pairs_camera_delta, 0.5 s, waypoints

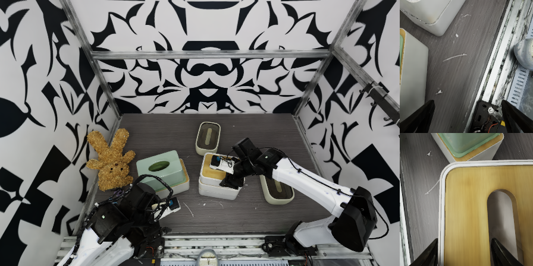R 97 183 779, -54 43 72, 22 -75 62, 64. L -129 314 698, 48 38 79, 35 74 -57, 90. Camera 886, 1 -63 -78

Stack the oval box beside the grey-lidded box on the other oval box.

R: position x=+24 y=-79 z=-21 rotation rx=+1.2 ry=+8.8 rz=+16.6 grip=+10 | L: position x=+0 y=+0 z=+0 rotation rx=-0.1 ry=-0.1 rz=+0.1 grip=+1
